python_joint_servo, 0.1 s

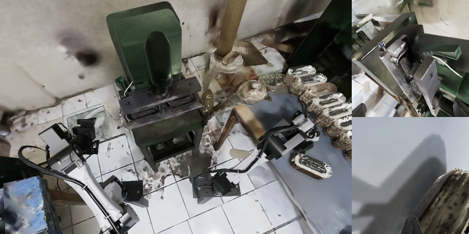R joints -59 128 94 -54 42 4, 123 -655 35, -55 -37 -75, -69 -30 66, 1. L joints 38 47 69 -73 34 -56, 200 268 286, 75 -11 -65, 65 -8 76, 92. Camera -128 -48 984, 47 0 -88, -5 -100 -2
right.servo_j([-1.030, 2.233, 1.638, -0.934, 0.738, 0.072])
right.gripper.move(0.001)
left.servo_j([0.660, 0.828, 1.201, -1.278, 0.585, -0.981])
left.gripper.move(0.092)

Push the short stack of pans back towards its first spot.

right.servo_j([-1.035, 2.249, 1.668, -0.972, 0.732, 0.102])
right.gripper.move(0.002)
